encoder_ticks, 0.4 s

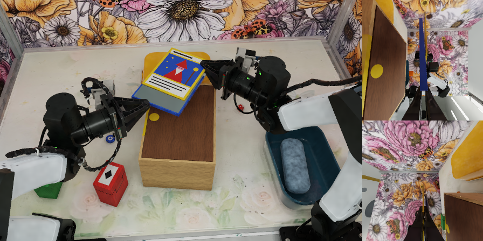R joints 24 93 40 55 -24 91, 390 -55 230, 67 75 1, 1 1 -100, 3. L joints -15 68 19 48 50 -89, 267 100 226, 43 -90 -1, 0 -1 100, 7. Camera -240 47 813, 61 -4 -79, -6 -100 0
2319,3111,2499,2675,1770,3078,3,1876,2821,2266,2594,2612,1037,7

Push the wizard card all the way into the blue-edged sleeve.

2325,3108,2498,2667,1745,3073,0,1876,2822,2265,2598,2609,1035,0
